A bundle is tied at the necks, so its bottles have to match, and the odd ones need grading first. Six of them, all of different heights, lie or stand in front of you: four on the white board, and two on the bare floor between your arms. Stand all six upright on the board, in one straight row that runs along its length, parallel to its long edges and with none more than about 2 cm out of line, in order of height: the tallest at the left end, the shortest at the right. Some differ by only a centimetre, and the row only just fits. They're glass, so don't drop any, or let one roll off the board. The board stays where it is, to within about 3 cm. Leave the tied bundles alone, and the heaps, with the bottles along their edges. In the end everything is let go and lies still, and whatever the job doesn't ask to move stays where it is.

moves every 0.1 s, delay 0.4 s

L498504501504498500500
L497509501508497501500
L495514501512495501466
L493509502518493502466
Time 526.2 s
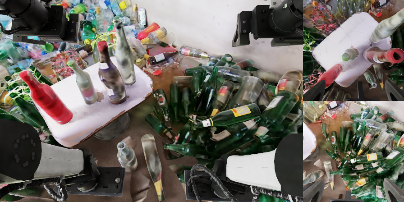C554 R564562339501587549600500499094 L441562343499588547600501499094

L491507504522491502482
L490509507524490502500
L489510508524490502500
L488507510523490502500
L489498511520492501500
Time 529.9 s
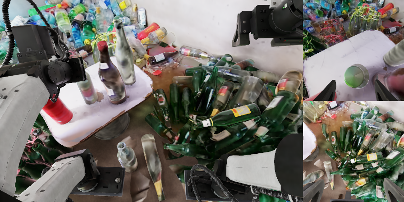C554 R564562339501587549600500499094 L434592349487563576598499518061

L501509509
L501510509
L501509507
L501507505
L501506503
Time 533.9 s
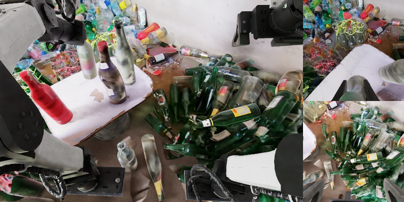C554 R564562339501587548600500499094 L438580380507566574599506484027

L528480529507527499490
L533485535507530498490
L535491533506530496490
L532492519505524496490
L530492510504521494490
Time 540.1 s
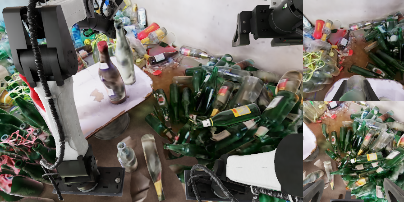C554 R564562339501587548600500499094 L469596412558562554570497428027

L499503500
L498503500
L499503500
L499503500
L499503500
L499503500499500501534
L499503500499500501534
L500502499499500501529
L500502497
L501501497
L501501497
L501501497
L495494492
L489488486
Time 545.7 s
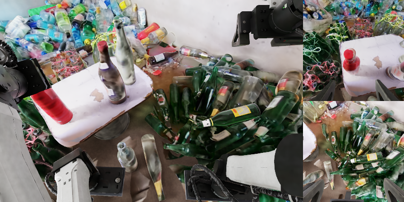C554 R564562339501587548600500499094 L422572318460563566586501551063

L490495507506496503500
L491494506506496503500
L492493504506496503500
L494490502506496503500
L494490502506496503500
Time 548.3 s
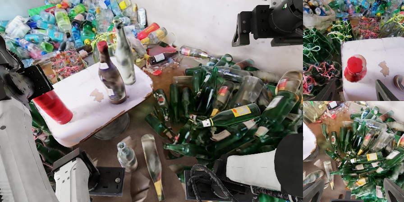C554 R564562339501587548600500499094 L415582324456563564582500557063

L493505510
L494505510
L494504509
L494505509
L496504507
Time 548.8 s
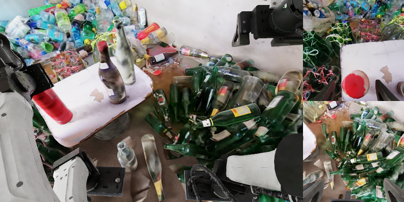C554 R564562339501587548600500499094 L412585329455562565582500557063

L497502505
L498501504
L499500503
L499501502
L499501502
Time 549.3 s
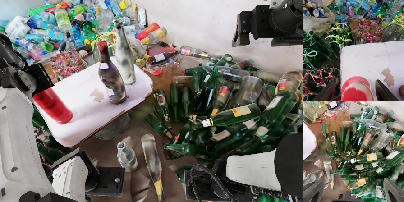C554 R564562339501587548600500499094 L410587331456562565582500557063

L500501502
hold
hold
hold
hold
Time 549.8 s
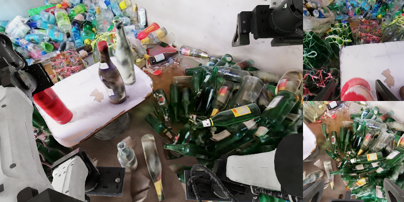C554 R564562339501587548600500499094 L410587332455562565582500557064

L500499500500500500460
L500499500500500500460
L500499500500500500460
L500499500500500500471
L500499500500500500471
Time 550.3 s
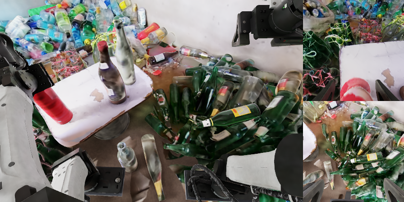C554 R564562339501587548600500499094 L410588332456562565582500557055

L500499500500500500471
L498484503503500502490
L496468506506500504490
L498452510506503505490
L500436514506506505490
L505435526506514507490
L511444534506520507490
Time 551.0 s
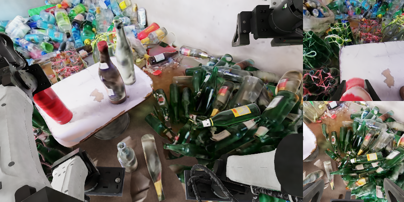C554 R564562339501587548600500499094 L410588332456562565582500557029

L519461539503526506490
L524470540502529505490
L526468541503531505490
L526463542505531506490
L527461542507532506490
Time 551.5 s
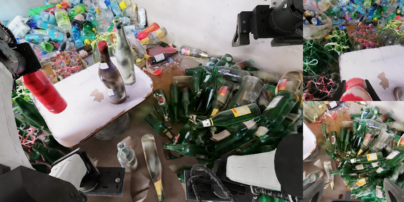C554 R564562339501587548600500499094 L409575339460563567587502550029

L529462542508532505490
L532466540508532504490
L534468539509532503490
L537470538510533503490
L538470537510533502490
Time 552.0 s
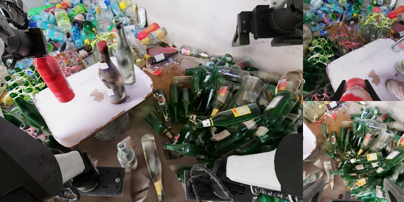C554 R564562339501587548600500499094 L416573353483568572598503520029

L539474537510533501490
L541477537510533500490
L542484534510533498490
L541487530509531497490
L533484521509525497490
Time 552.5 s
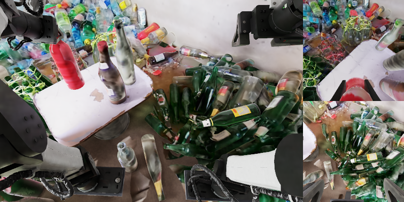C554 R564562339501587548600500499094 L425572368507568573599503488029

L529484517509521497490
L526482513509519497490
L525483513509518496490
L522482510508516496490
L520483508508514496490
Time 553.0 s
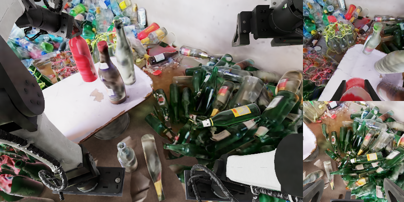C554 R564562339501587548600500499094 L436576381529568567592500460029

L518481507508513496490
L518480506508512495490
L518480507508512495490
L518481506507511495490
L518481506507511495490
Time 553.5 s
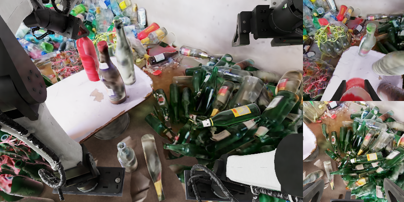C554 R564562339501587548600500499094 L440580384537568563587499451029

L517480505507511495490
L516478503507510495490
L514477502508509495490
L513476501508508495490
L513476500507508495490
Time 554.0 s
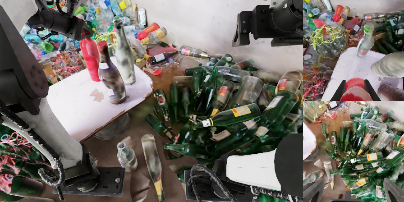C554 R564562339501587548600500499094 L442582387540568561584498446029

L513476500507508495490
L513476500507508495490
L512478501507507495490
L510484500505506496490
L508491498503504496490
L505494498502503497490
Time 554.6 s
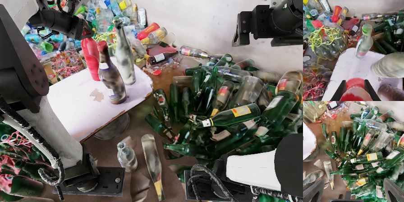C554 R564562339501587548600500499094 L443581387542567561583498444029

L503496498
L501498499
hold
hold
hold
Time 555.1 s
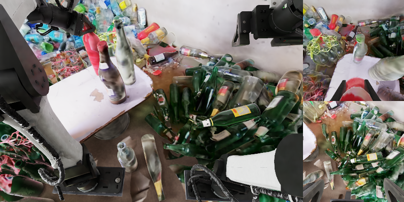C554 R564562339501587548600500499094 L445577388548562561579498439029

hold
L504500507
L508500514
L513503523
L515508531
L511518532499497501490
L505523530499495501490
L500521526500494502490
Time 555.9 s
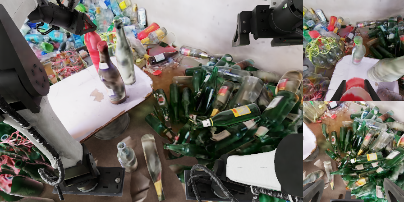C554 R564562339501587548600500499094 L447576389550561561578498438029

L497518523501494502490
L496518519501494502490
L496521516500495502490
L495523513499495502490
L495526511498495502490
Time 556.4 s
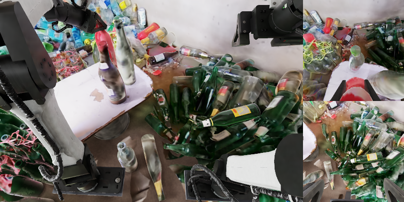C554 R564562339501587548600500499094 L454580395553561559577496436029

L495528510497495502490
L495527510497496502490
L495526510498496502490
L495525509498496502490
L495523508498496502490
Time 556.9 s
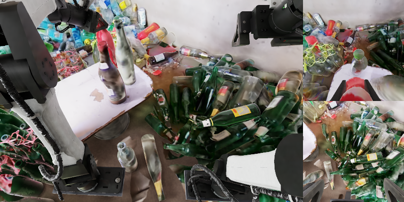C554 R564562339501587548600500499094 L454581398552560561577498437029

L495520508498496502490
L495519508498496502490
L496519508498496502490
L496518506498496502490
L497512504499497501490
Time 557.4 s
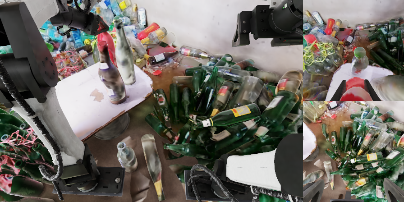C554 R564562339501587548600500499094 L454583398552560561577498437029

L498503503
L498503501
L498503500
L498503500
L498503499
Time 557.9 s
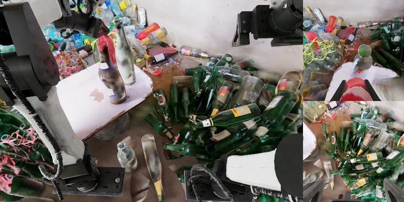C554 R564562339501587548600500499094 L454587400550561561579497439029

L498503499
L498503499
L498503499
L498503499
L498503499
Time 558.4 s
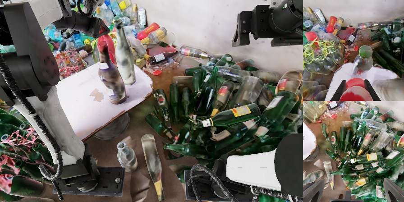C554 R564562339501587548600500499094 L454587400550561562580497440029

L498503499
L498503499499500502534
L499502499499500502534
L500502498499500501529
L502502496497500498500
L503502495496500497500
L503501496496500497500
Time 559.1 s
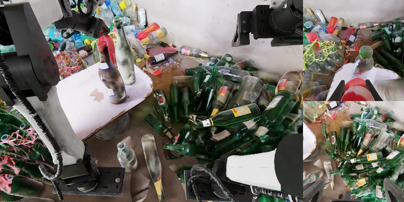C554 R564562339501587548600500499094 L453587401548561563579500439046

L503501496496500497500
L497494490496500497500
L492488485497500497500
L489479480
L484469477
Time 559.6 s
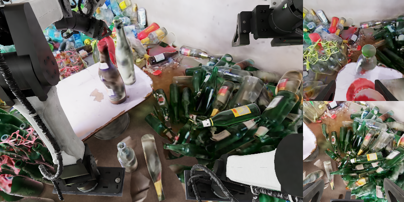C554 R564562339501587548600500499094 L453588401547561564579502439061

L483459472504502499500
L485451469505503499500
L497444467509506500507
L507442465511509501507
L525441462514514503500
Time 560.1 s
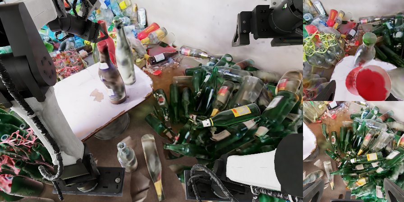C554 R564562339501587548600500499094 L448589396547565560581496441061

L536442460516518505500
L541451461516519505500
L543462462514519505500
L541473464512518504500
L538484463509517504500
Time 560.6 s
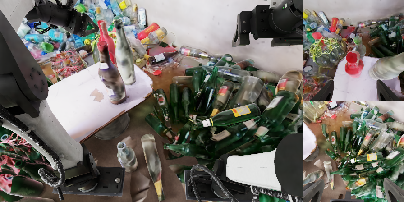C554 R564562339501587548600500499094 L446575386548561563578502438068

L537490461508517504500
L536492461507517505500
L535495459507518505500
L534499458507519505500
L532503457505519505500
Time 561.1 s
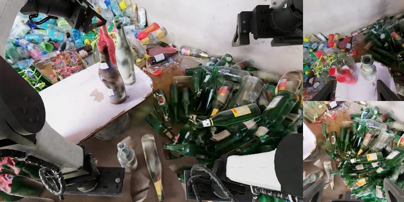C554 R564562339501587548600500499094 L460560373556554563562522425068

L531508457504519505500
L530511456504519505500
L528514456503519505500
L525518457502518505500
L521522458501518505500
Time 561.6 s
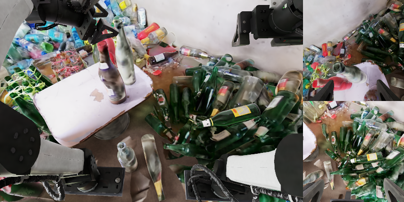C554 R564562339501587548600500499094 L472560360563555555544533416068

L519527457500518505500
L513519468500513504500
L510521471499512504500
L507526472498511505500
L506536468496512507500
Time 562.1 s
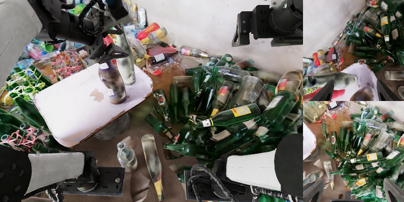C554 R564562339501587548600500499094 L481567347569559542522538410068

L504528473496509506500
L499528476496508507500
L496532477495507508500
L494541474493507509500
L496532478494506507500
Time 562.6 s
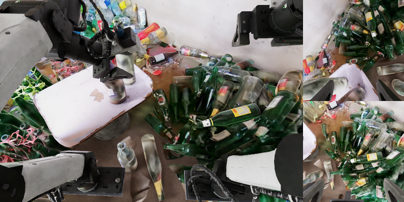C554 R564562339501587548600500499094 L485577338570564532508537408068

L494530478494505508500
L493532477493506508500
L491540473491506509500
L492531477492505507500
L491530476492505508500
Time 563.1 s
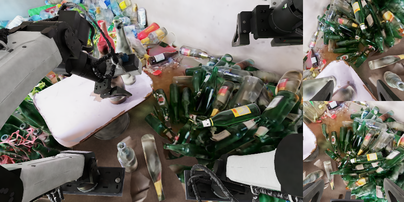C554 R564562339501587548600500499094 L484590331566572522497531405068

L490532474491506508500
L488540468488507509500
L490531473490506507500
L490530471489506507500
L489531468488507508500
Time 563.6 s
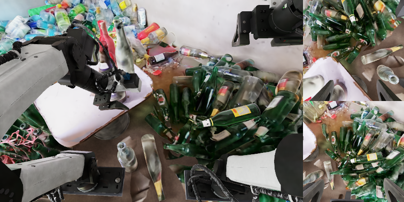C554 R564562339501587548600500499094 L481602326561578513489525404068

L487537462486508508500
L489527469488507507500
L491524470489506506500
L491521472490505505500
L492523470489505504500
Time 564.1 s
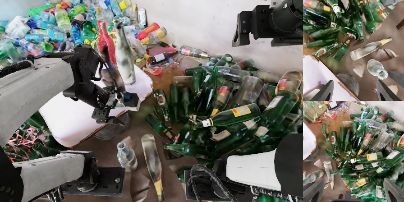C554 R564562339501587548600500499094 L478614317554584502480515403068

L493519474491505504500
L495516480493503502500
L497514484495502502500
L498514487496501501500
L498512489497501501500
